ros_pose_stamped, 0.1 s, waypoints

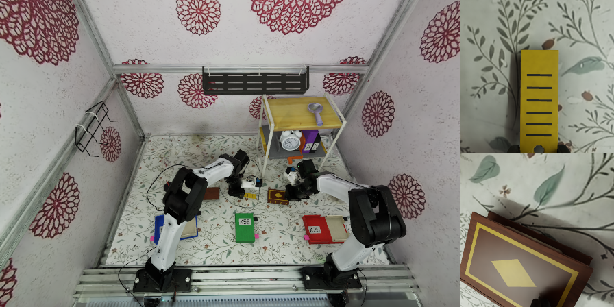R 317 -199 36, 20 36 -91, 20 -93 -32, 0. L 341 9 28, -5 -27 -96, -100 6 3, 23. Camera -122 64 880, 64 -1 -77, -2 -100 0
right_pose: {position: {x: 0.3175, y: -0.1992, z: 0.0362}, orientation: {x: -0.975, y: -0.080, z: -0.116, w: 0.175}}
right_gripper: {position: 0.0000}
left_pose: {position: {x: 0.3411, y: 0.0088, z: 0.0279}, orientation: {x: 0.681, y: -0.719, z: 0.082, w: 0.112}}
left_gripper: {position: 0.0226}

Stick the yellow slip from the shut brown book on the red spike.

right_pose: {position: {x: 0.3005, y: -0.1992, z: 0.0480}, orientation: {x: -0.966, y: -0.187, z: -0.092, w: 0.153}}
right_gripper: {position: 0.0127}
left_pose: {position: {x: 0.3671, y: 0.0827, z: 0.0703}, orientation: {x: 0.785, y: -0.593, z: 0.149, w: 0.099}}
left_gripper: {position: 0.0117}
